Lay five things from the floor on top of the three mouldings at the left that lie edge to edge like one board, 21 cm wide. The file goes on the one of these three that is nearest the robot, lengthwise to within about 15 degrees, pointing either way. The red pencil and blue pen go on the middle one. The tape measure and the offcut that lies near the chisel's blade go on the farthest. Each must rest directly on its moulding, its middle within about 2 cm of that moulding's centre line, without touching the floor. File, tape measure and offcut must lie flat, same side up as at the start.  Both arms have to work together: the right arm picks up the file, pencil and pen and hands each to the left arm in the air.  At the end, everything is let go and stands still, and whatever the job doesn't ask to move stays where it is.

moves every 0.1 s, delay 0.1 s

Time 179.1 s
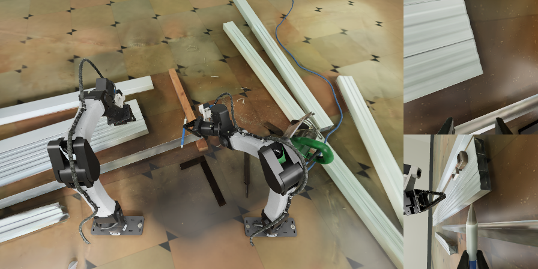C558 R483699384412537530541591509009 L430699389528592529594468510039

L584466457496515482500
L584463459497515481500
L583462460498515481500
L577465465499514483500
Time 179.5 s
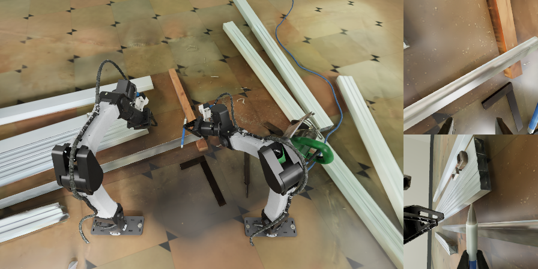C558 R483699384412537530541591509009 L457694379546587519589454494039

L571467471500513485500
L556487483501508489500
L543506494501505493500
L529517500500502496500
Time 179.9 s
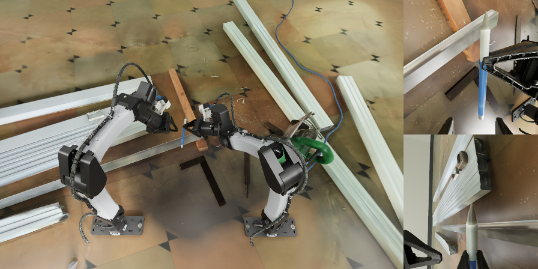C558 R483699384412537530541591509009 L476691372556582511582446483039

L521521502498500498500
L516516502
L514511501500500499500
L512507498500501499500
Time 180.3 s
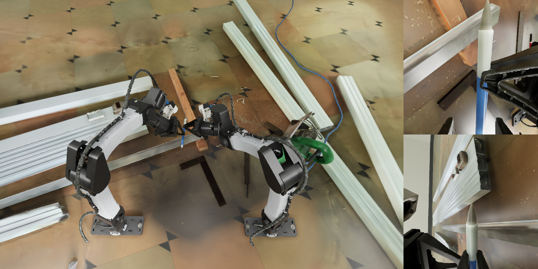C558 R483699384412537530541591509009 L480699372556582508582445485039

L509506497499501500500
L506504497
L504501497
L504499497
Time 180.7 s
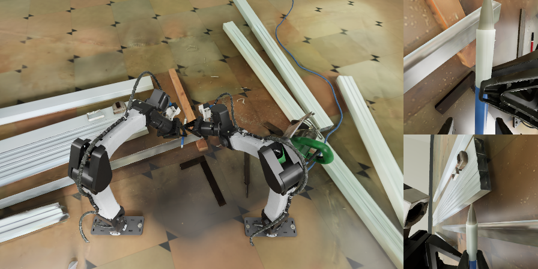C558 R483699384412537530541591509009 L482701372556582507582445485039

L503499497
L503499497
L503499497
L503498497
L502498498
L500498499
